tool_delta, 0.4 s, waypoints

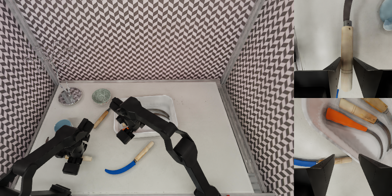R -55 779 416, 10 99 13, 68 -16 72, 49. L -334 823 298, -23 97 1, 9 1 100, 20. Camera 890, -1 78 63, 100 1 0

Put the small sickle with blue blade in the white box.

R467468500492494401501 L499501495500500500480
